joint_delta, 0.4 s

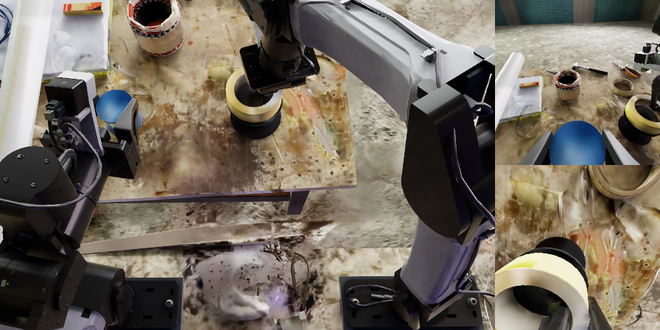R joints 32 109 89 -61 3 15, 335 -27 98, 13 4 -99, 28 -96 0, 18. L joints -11 18 21 -17 -1 -1, 244 191 208, 95 -15 -27, -16 -99 0, 50. Camera -13 0 711, 32 3 -95, 0 -100 -3

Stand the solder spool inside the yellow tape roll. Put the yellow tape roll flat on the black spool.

R500511496506499502482 L500500500497500500459
